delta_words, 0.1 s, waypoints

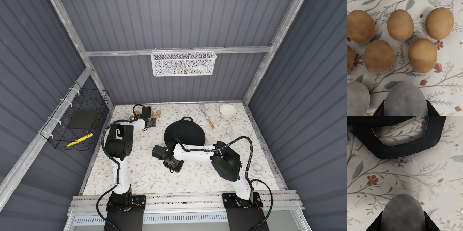R -9 848 312, 7 99 10, 89 -1 -46, 41. L -189 849 646, 2 79 61, 100 -1 -2, 42. Camera 890, -1 77 64, 100 2 0

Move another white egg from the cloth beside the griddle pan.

R left 1 down 11 away 6 tipaway 2 cw 2 tipright 2 close 3 L left 6 down 12 away 5 tipnear 1 ccw 2 tipleft 1 close 4
